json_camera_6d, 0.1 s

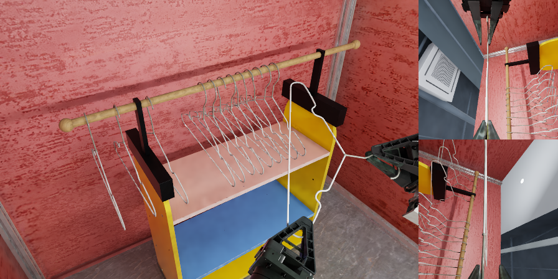R 274 25 511, -98 -18 1, 9 -53 -84, 17. L 134 122 439, 57 -66 49, -7 56 83, 2. Camera 952, -3 -82 -57
{"right": {"position": [0.274, 0.025, 0.511], "rotation": [-0.156, 0.827, -0.540, 0.093, -0.532, -0.841], "gripper": 0.017}, "left": {"position": [0.134, 0.122, 0.439], "rotation": [0.819, 0.505, -0.272, -0.070, 0.558, 0.827], "gripper": 0.002}}

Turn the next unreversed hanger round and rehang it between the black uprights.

{"right": {"position": [0.277, 0.022, 0.509], "rotation": [-0.163, 0.824, -0.542, 0.105, -0.532, -0.840], "gripper": 0.044}, "left": {"position": [0.135, 0.121, 0.436], "rotation": [0.822, 0.506, -0.260, -0.073, 0.547, 0.834], "gripper": 0.000}}
